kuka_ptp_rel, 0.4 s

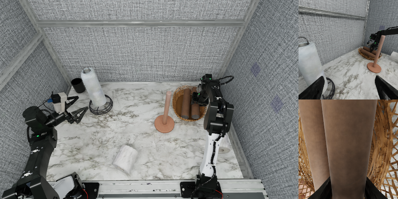R joints -10 134 119 -65 -10 2, 492 -363 61, 18 14 -97, -19 -97 -17, 49. L joints 24 61 39 21 69 0, 318 273 308, 70 -71 -1, -71 -70 2, 90. Camera -120 -50 882, 62 0 -78, -1 -100 0

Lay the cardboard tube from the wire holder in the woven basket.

R: PTP_REL {A1 0.03, A2 0.07, A3 0.06, A4 -0.06, A5 0.01, A6 0.02}
R: GRIP(45.9)
L: GRIP(91.0)
